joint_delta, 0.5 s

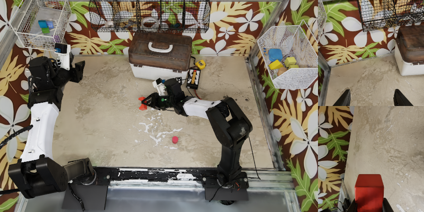R joints 35 109 60 15 -37 49, 334 60 109, 17 88 -45, 21 -48 -85, 29. L joints 12 69 64 -14 21 12, 397 329 328, 93 -17 -33, -20 -98 -9, 50. Camera -134 -34 925, 48 3 -87, 2 -100 -2

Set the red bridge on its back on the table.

R436608486973258777471 L478489309759691505501
